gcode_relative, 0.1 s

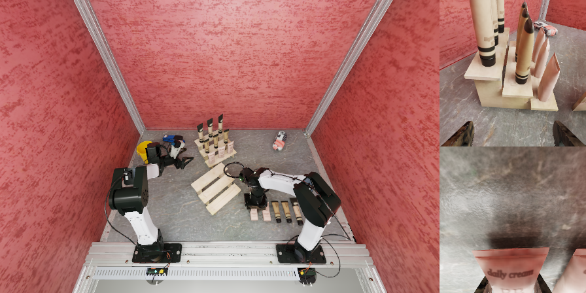R 186 -126 17, -24 1 -97, -2 -100 -1, 38. L 444 212 128, 55 -78 -30, -80 -59 5, 74. Camera -120 50 894, 63 -1 -78, 0 -100 1

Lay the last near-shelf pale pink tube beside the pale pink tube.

T1 G91 G1 X0.0 Y0.0 Z0.0 A0.0 B0.0 C0.0 S33.1
T2 G91 G1 X8.2 Y1.0 Z-1.3 A-0.1 B-0.2 C-0.2 S74.1
